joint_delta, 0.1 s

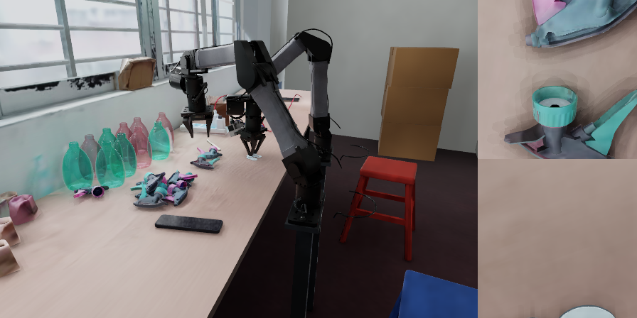R joints 21 95 53 -47 2 43, 250 -135 15, 2 -2 -100, -38 -93 1, 24. L joints -25 127 120 -78 9 48, 394 14 114, 0 -17 -99, -96 -27 5, 52. Camera -70 1050 428, 28 -90 -34, -95 -30 0

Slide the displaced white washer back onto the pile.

R522467476528533536498 L500500500500500500501
